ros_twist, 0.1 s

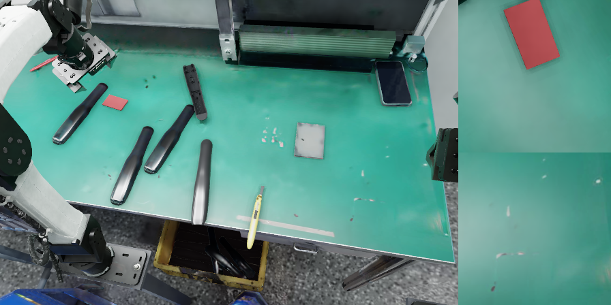R 197 -239 280, 51 3 -86, 0 -100 -4, 53. L 378 459 186, 30 20 -93, 82 -55 15, 75. Camera -83 -2 717, 48 17 -86, 19 -98 -9

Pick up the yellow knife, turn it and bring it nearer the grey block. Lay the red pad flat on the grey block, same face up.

right_twist: {linear: {x: -0.104, y: 0.242, z: -0.074}, angular: {x: 0.01, y: 0.00, z: 0.09}}
right_gripper: {position: 0.052}
left_twist: {linear: {x: 0.092, y: 0.034, z: -0.120}, angular: {x: -0.11, y: 0.07, z: 0.49}}
left_gripper: {position: 0.074}
